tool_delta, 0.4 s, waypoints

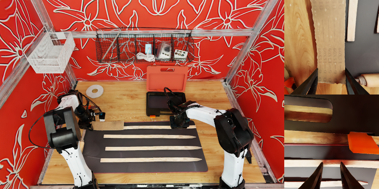R 199 855 473, 2 98 18, 100 -2 1, 38. L -300 830 472, 24 97 -1, 0 -1 -100, 58. Camera 875, -1 76 65, 100 1 0

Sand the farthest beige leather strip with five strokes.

R496501508500500501499 L566508506498496500485
